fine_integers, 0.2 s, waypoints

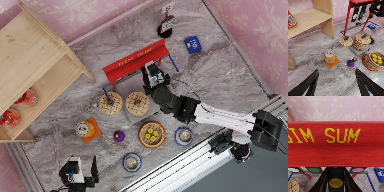R 412 -108 247, 96 -6 -28, -6 -100 0, 33. L 240 261 240, 73 -46 -50, -53 -85 1, 79. Camera 186 39 1144, 15 -9 -98, -51 -86 0
41155,-10761,24711,24823,-757,18677,3349,23973,26144,23990,24109,-6841,13811,7925

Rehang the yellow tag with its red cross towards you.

39620,-10884,24687,24952,-721,18399,2104,23976,26148,23983,24105,-6853,13840,8030
